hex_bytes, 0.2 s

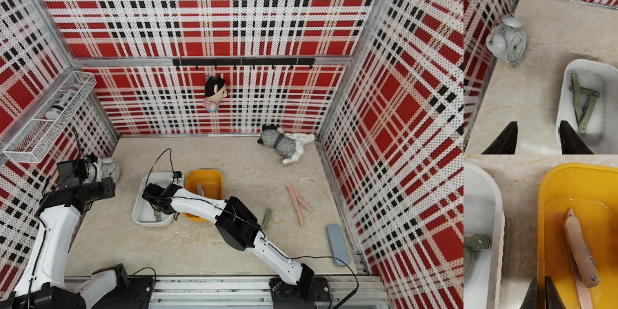R -202 834 448, 8 80 59, 99 -12 3, 6. L -453 677 408, -13 78 61, 98 0 21, 42. Camera 902, 0 77 64, 100 0 0

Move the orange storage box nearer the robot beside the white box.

7CC7EA81B800800800FFF80080080080080080089A
